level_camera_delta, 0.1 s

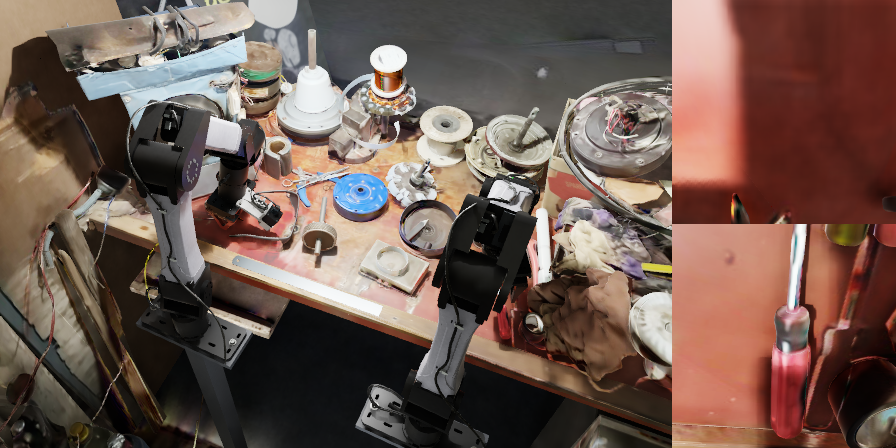R 310 929 603, 19 96 -19, 98 -20 -3, 41. L -230 982 842, -19 98 7, -38 -1 -93, 44. Camera 999, 0 77 64, 100 0 0

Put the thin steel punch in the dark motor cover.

R500500500500500500501 L501512503500500499501
